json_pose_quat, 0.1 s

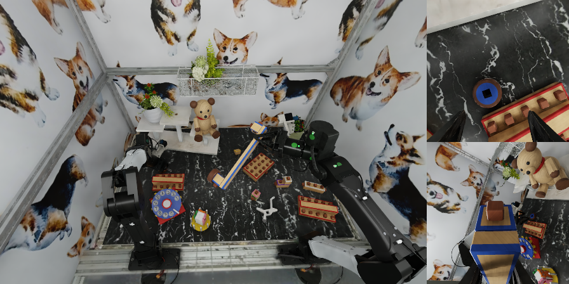R 283 -95 417, 49 86 -14, 32 -33 -89, 31. L 419 333 84, 40 -18 -90, -45 -89 -1, 70. Camera -130 71 884, 65 -2 -76, -3 -100 0
{"right": {"position": [0.283, -0.095, 0.417], "rotation": [0.579, -0.756, 0.022, -0.304], "gripper": 0.031}, "left": {"position": [0.419, 0.333, 0.084], "rotation": [0.045, 0.948, -0.225, 0.221], "gripper": 0.070}}

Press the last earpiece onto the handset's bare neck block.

{"right": {"position": [0.283, -0.095, 0.416], "gripper": 0.000}, "left": {"position": [0.417, 0.348, 0.077], "rotation": [0.047, 0.951, -0.233, 0.199]}}
